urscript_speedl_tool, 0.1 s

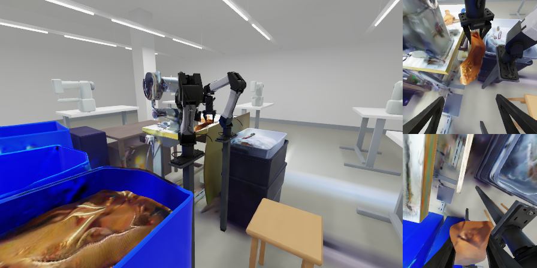R 65 266 1360, 4 100 1, 98 -4 -20, 47. L -52 207 1151, 31 57 76, 92 3 -39, 91. Camera 369, 0 26 97, 100 0 0

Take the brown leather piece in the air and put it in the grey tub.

speedl(in_tool([0.073, 0.058, -0.006, 0.02, -0.04, 0.12]), a=5) # right
rq_move(253) # right
speedl(in_tool([0.012, -0.003, -0.034, 0.18, 0.19, -0.09]), a=5) # left
rq_move(0) # left
